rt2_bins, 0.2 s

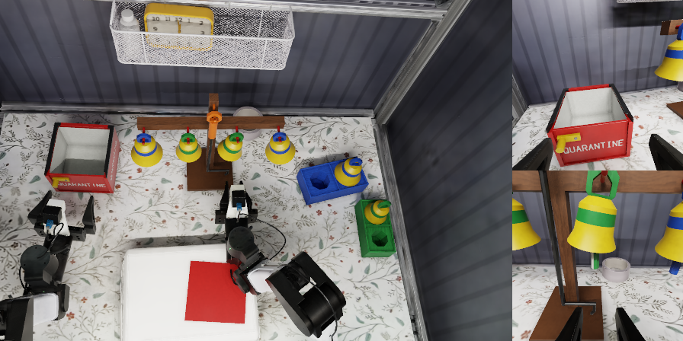R 455 -99 136, 100 1 -1, 1 -100 1, 33. L 415 289 159, 99 -13 0, -13 -99 -7, 92. Camera 2 -2 1205, 42 -13 -90, -6 -99 12

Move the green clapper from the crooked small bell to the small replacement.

0 128 128 129 128 128 128 168 128 128 128 128 128 128 0
